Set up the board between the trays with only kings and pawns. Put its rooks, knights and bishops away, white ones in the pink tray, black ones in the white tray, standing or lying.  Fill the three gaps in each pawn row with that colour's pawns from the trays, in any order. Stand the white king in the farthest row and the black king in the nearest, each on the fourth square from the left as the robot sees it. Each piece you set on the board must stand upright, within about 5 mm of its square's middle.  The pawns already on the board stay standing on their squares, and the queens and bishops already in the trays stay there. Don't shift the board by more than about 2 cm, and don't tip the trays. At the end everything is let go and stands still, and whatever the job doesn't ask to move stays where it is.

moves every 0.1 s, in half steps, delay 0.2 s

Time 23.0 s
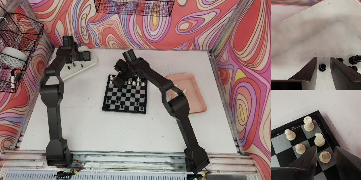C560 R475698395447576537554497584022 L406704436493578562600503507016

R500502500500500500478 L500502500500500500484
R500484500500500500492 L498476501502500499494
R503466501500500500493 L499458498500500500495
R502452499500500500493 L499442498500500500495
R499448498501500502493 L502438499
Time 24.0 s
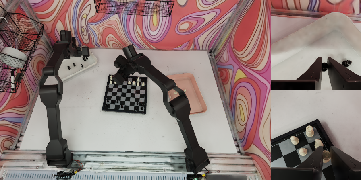C560 R475689395447576537554497584008 L406693436493578563600503507005

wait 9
R515494494 L510490490500504500495
R527488487500504500493 L522482478500506500495
R562494476499510498493 L551486453500512500495
R589502466499514498493 L575496433500520500495
R616506458500520500493 L597504411498528501495
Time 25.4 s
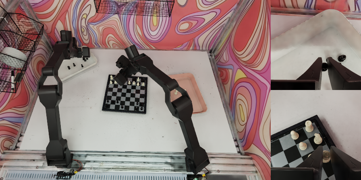C560 R480688393448576538556497583008 L410690431496578563600503503005

R632506453500526500493 L607504401498530501495
R639508449498528501493 L611502396500532500495
R638504448500528500493 L616502396500536500495
R638504448500530500493 L613504395500538500495
R636502448500532500493 L613502395500538500495
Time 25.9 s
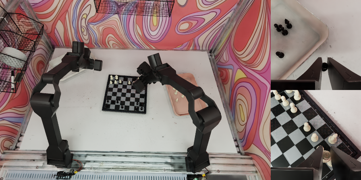C560 R513688382457576548572497569008 L437691407513578561597503476005

R638506448499536498493 L613500395500540500495
R641506448500540500493 L612502393500542500495
R641512448500542500493 L615502394500544500495
R641520448500544500493 L613500395500544500495
R625532453498542501493 L615500394500546500495
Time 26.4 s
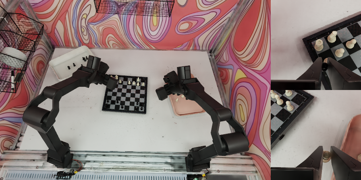C560 R548688369475576560590497543008 L465691381533578553582503443005

R612538458500538500493 L614502392500548500495
R577530470500528500493 L602502404502544499495
R549520481500518500493 L589508413500538500495
R521524493500508500493 L559508442500526500495
R508534498 L538506462500516500495
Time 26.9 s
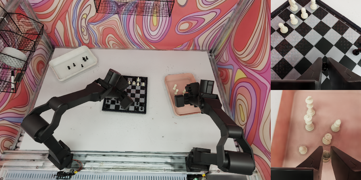C560 R572695360492576564599497516008 L491691357551578537555503417005

R500534500 L515520487500506500495
R500530500 L505532497
R500522500 L500536500
R500514500 L500530500
R502506499500500500514 L500520500
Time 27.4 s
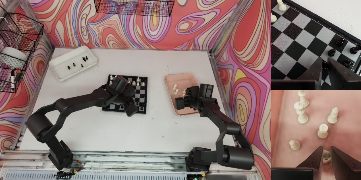C560 R573702360493576564599497515008 L496697352554578533549503413005

R502502499500500500513 L498512501
R501484497499500498513 L498506501500500500514
R499464498 L500504500500500500514
R488458500495498498500 L500484500501500502513
R479462503489498501500 L499466498
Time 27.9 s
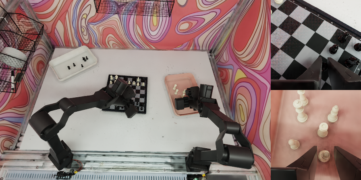C560 R572699360493577564599497515020 L496699352553578533549503413020

R458484507478496498500 L505452493502496499500
R441506510470494496500 L508454486501492497500
R448516509476494495500 L516474471503484496508
R466516505484496495500 L523490459503478494507
R488510502492498498500 L521500463503482494500
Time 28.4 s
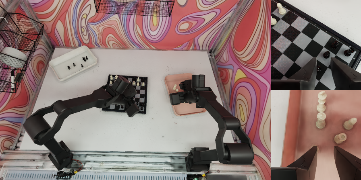C560 R562697362493586550598497520020 L498691349553577536553503415022

L513498474503488494500
L504498491503494496500
hold
hold
hold
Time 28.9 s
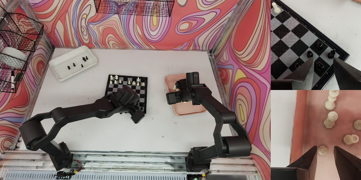C560 R561698362493588547598497520020 L501691344551574543562503421024

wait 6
R498514501 L505514504
R497530504 L509528508
R498534501 L507536505
R500532500 L504532503
R500520500 L501522502
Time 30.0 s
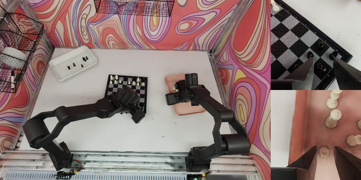C560 R561703362493588547598497521020 L502695344551574543562503421024

R500512500 L503514501
R500504500500502500480 L500508500498498501476
R499504498500502500480 L499504498498500501476
R501480497500500500493 L500482500500500500489
R501456497500500500494 L500464500
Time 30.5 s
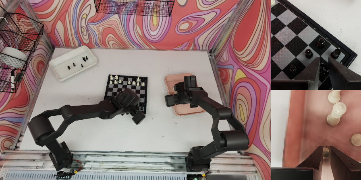C560 R561705362493588547598497520006 L502698344551575543562503421003

R502442499502500499495 L500452500
R502440499502500499495 L497454499
R500464500 L498470501
R500488500 L500490500
hold
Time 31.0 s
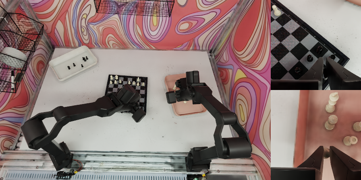C560 R561695362493588547598497520006 L502689344551574543562503421003

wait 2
R486486503500496500494 L488502511501496502498
R474472508500490500494 L477500520500494500498
R440476520500478500494 L447502548498484501498
R414488530500468500494 L425500570500478500498
R387496536500460500495 L400500591501470502498
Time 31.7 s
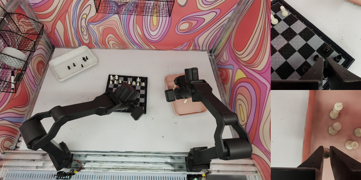C560 R555691364491588547596496526006 L498689349549575545566503425003

R377496542500458500494 L388500600501466502498
R371496545499458498494 L386498603500466500498
R370496543499460498494 L384500604500466500498
R373494544500464500494 L383500602500468500498
R371494545501464502495 L383500602498470501498
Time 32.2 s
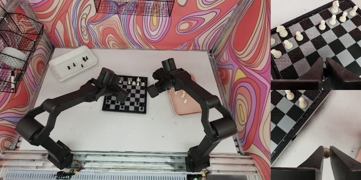C560 R524691374475588540581496558006 L471689373534575557584503446003

R370494546503466501494 L386500603500472500498
R370496543502468499494 L386500603500474500498
R385502540500472500495 L385500601500476500498
R398506535501476502495 L386498603500476500498
R431510525500484500494 L385500601500478500498
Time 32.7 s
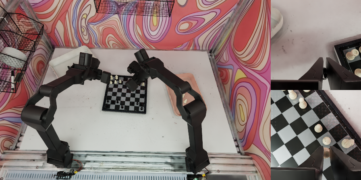C560 R492691385464588531561497579006 L442689399519575564595503469003

R455510514500490500495 L388498602500482500498
R481518506 L386504603500484500498
R493532504 L386510603500484500498
R498534501 L398522592500486500498
R501530502 L408530582500490500498
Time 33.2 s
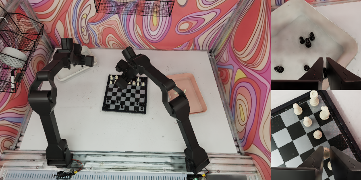C560 R482696388461588528554497584006 L413690425508575566599503485003

R501520502 L440526557
R498512501 L463518537500496500498
R500508500500500500515 L484522516
R500500500502500499515 L496532505
R497484499501500502514 L500538500
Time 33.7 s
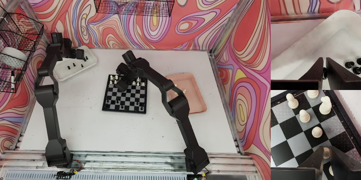C560 R482701388461588528555497584007 L399696438505575566599503490003

R493462504 L498536501
R464450522513498518500 L500522500
R437446538520494532500 L500514500
R437470535519494530506 L498506501501500502522
R451486527514494524506 L500502500501500502522
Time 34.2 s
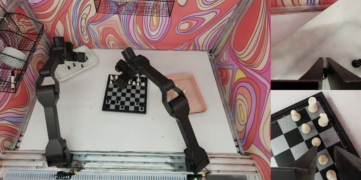C560 R476693393451580534553496584021 L399703438505575566599503490003

R476498514507496512500 L500484500500500500519
R493502504 L499464498
L511456499500510500500
L519458496502518499500
L539480492504536500488
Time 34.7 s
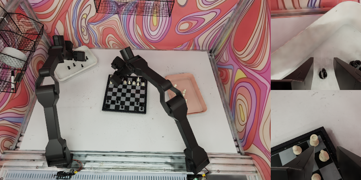C560 R469692396443573537552497586027 L400697438507575566599503487025

L554500490506550499488
L546512492504544500500
L534510495504530500505
L514504497503512501500
L503502498
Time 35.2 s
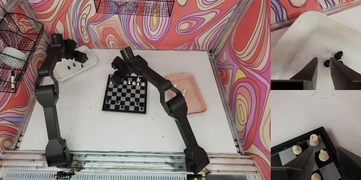C560 R469692396443573537552497586027 L409697436528572564590503457012

hold
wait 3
R495514503 L502514503
R495528507 L503528505501498497500
R494536506 L505530504
R495534503 L503528501
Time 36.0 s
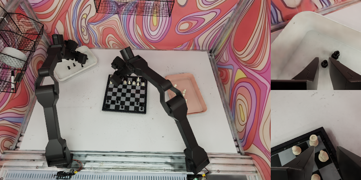C560 R469695397442573537552497586027 L410700436528571564590503457012

R498522501 L504514500
R501512502 L507508501
R501506502501502502474 L508510502
R500502500501502502473 L506510506
R501488497500500500488 L503510510
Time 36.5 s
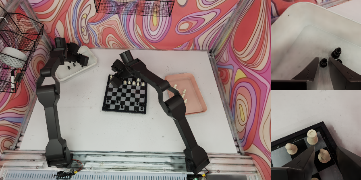C560 R469699397442572538552497585009 L411703437528571564590503457012

R502466499 L503508510
R502450499 L503510505
R502446499 L502508503
R501472497 L503508501498500501488
R499492498 L503510498497500499488
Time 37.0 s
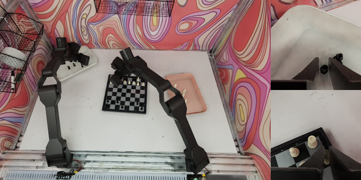C560 R469690397442572538552497585005 L412703439528571565590503457009

L503484498498500501495
L501462497498500501495
L499448498499500498495
L500438500
L502464499
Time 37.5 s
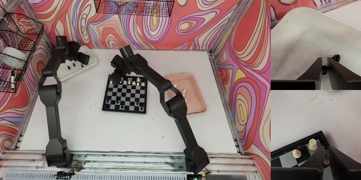C560 R469690397442572538552497585005 L412698438528572564590503457005

L500488500
hold
hold
hold
hold
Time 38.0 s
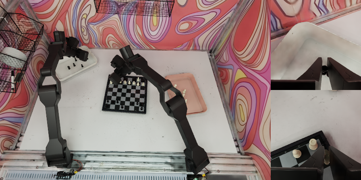C560 R469690397442572538552497585005 L412693439528571564590502457005

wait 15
R515486498500504500496 L509494488
R530478497 L519486478
R567486492500512500496 L544488452
R598498491499518498496 L563494432499500503495
R626508484497524499496 L582504410
R640508483498528501496 L593500400498502501495
R646506482500532500496 L597500395
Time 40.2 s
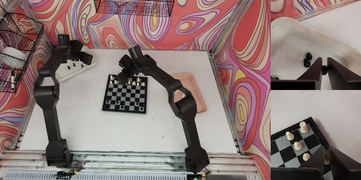C560 R487687395447573544562497579005 L424692425528573563590503457005

R649504483500532500496 L596498393500504500495
R647506479499534498496 L594500394500508500495
R647504479498536501496 L596502393500510500495
R647504479498538501496 L597500395500510500495
R648502481500538500496 L596500393500512500495
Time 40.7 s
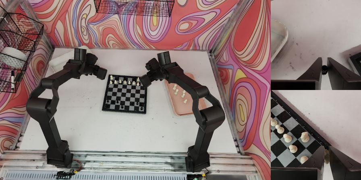C560 R524687391463573557582497557005 L449691398531573561588503452005

R649504480500540500496 L596498393502514499495
R649506480500540500496 L594500394502516499495
R634516482500538500496 L597500395502518499495
R617524484500534500496 L597498395502520499495
R580538487498524501496 L585502406501518497495
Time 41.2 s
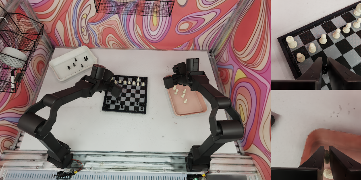C560 R562688387484573567596497526005 L473691372539572557581503441005

R552540494500514500496 L576506416501518497495
R521534497 L550506442502512499495
R507522501 L532506463502508499495
R500526500 L514518485
R498534501 L504530495
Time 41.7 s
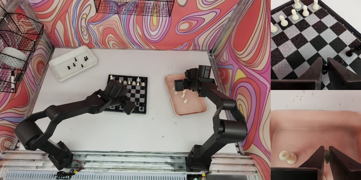C560 R574695385493573568599497515005 L489692354547571552572503431005

R500538500 L498534501
R500532500 L500530500
R500522500 L502520499
R500514500 L501514502
R500508500498500501520 L500506500500500500515
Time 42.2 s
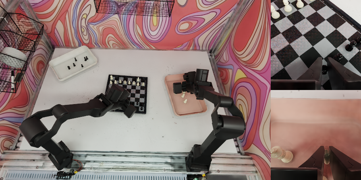C560 R574702385492573568599497515005 L490699353548571552572503430005

R500504500500500500520 L500502500500498500515
R501484497500500500517 L501484497498498501514
R498468497 L505464497
R494446497498502501500 L531450485490494506500
R486436496497502502500 L553446472482488508500
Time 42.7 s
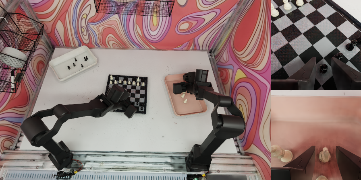C560 R573699385492573568599497515024 L491695353546572551573503431019

R457462492484508500500 L576468460478480515500
R432494490473512501500 L586498456478476517500
R435508491477512499500 L565514465486480515500
R455510493483510498500 L541516479493486508500
R479508496492506498500 L518510495498494505500
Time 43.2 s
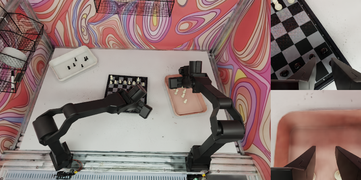C560 R563693384496581558600498508024 L507691344530584544582501443019

R494504497 L506502499
hold
hold
hold
hold
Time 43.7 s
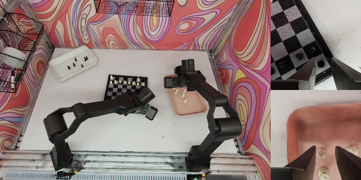C560 R561694383499583555600497506024 L509693344527585545583503445019

R497516499500498500500 L501514502
R496532500 L501528502
R496538500 L500536500
R498534501 L500532500
R500522500 L502520499
R500514500 L499514498
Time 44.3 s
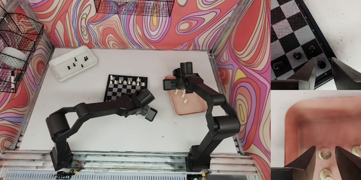C560 R560700383499583556600497507024 L509698344527585545583503445019

R499508498497500499477 L500506500500500500481
R502506499497500499477 L500502500500500500481
R502480499500500500489 L499484498500500500493
R501458497500500500490 L499466498500500500495
R502442499500500500490 L499454498500500500495
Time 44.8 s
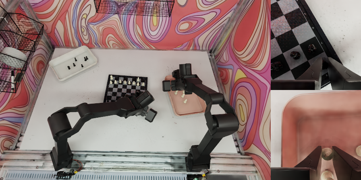C560 R560700383499584555600497507010 L509698344527585545583503445005

R499440498500500500490 L501450497500500500495
R501466497 L500470500
R500490500 L500488500
hold
hold
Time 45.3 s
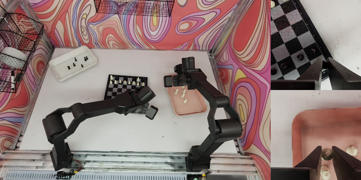C560 R560690383499583555600497507010 L509690344527585546583503445005

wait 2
L489500509499498498495
L477500515500496500495
R485482502500496500490 L444502539500486500495
R470464503500492500490 L421500556500480500495
R431464511500482500490 L394502573500472500495
R400476517500476500490 L384500579500470500495
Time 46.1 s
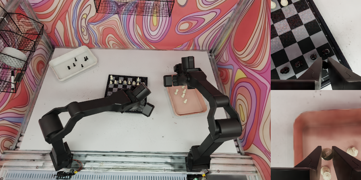C560 R557688384497584555600497509010 L499691351523585547588503452005

R369488523500470500490 L380500581500468500495
R353494525500468500490 L380500584500468500495
R347496526501468502490 L380500581500468500495
R347494526503468501490 L380500581500466500495
R351500529502472499490 L380500581500466500495
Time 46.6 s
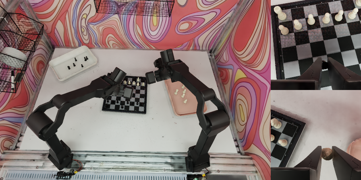C560 R521684390482583552593497537010 L467690373507585552598503481005

R350500527500474500490 L379500582500468500495
R364512524500478500490 L381500583500470500495
R381520521500482500490 L380500584500470500495
R419520516500488500490 L380498581500472500495
R450512510500492500490 L380498581500474500495
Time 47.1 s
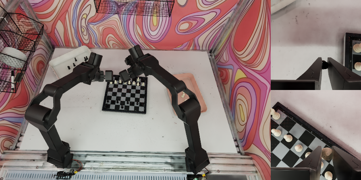C560 R489687395472583548584497554010 L440691391494585553600503506005

R481518506 L379498582500476500495
R493532504 L380498581499478498495
R498536501 L383504582500480500495
R498532501 L383510582500480500495
R501520502 L393522574500484500495
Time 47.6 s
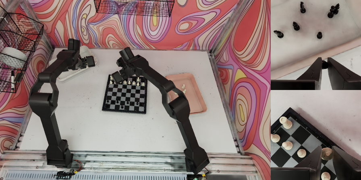C560 R483695396471584547583497556010 L407691414483585550596503529005

R503514501 L403532564500486500495
R503508501500500500514 L436526545500492500495
R500504500500500500514 L461518529
R499482498500500500513 L485522513
R501462497 L496530505
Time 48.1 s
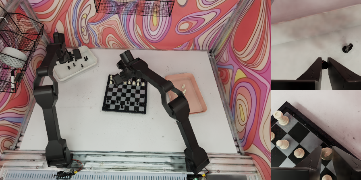C560 R483697396471583547582497556027 L390697426478585548593503537005

R492454498503500501500 L500536500
R480452497 L501534502
R452474500510502506500 L498522501
R432492502515502510500 L500514500
R420518501513502511500 L502508499500498500514
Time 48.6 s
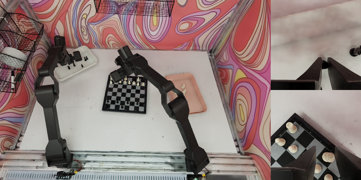C560 R479687396470581550582496557023 L390704426479585548593503536005

R423522502513502511500 L499506498500498500514
R444520502509502508500 L501486497499500498513
R463516500507502505500 L500466500
R485506502 L511448499
R496502500 L522440494497502499500
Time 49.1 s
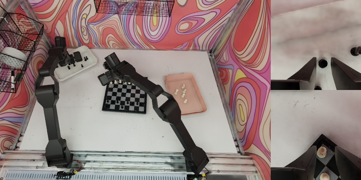C560 R462692396464573558583497555023 L390701426479585547593503537018

L554464490495508498500
L575488487492512498500
L586504486491512496500
L588502485491512496500
L560498489495508498500
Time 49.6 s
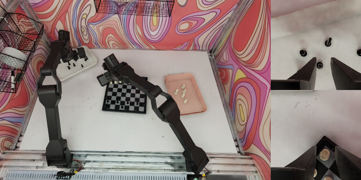C560 R462693396464573558583496555023 L404695424483588544595503530018

L540498494497506499500
L513500499
L504500500
hold
hold
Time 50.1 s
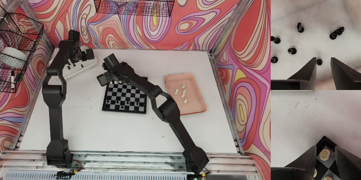C560 R462693396464573559583497555023 L413694423486589543597503526018

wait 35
R497516506 L499518498
R494528510 L496540497
R497534511 L498548497
R498534505 L500538500
R497520504 L500524500
R498514501 L500516500
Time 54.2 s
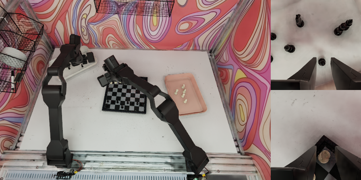C560 R462698398465573559584497554023 L412702422486589543596503526018

R499506498501500502477 L503508501498500501482
R500504500501500502477 L503500501498500501482
R502484499500500500490 L500478500500500500494
R502466499499500498491 L500458500500500500495
R502452499498500501491 L500442500500500500495
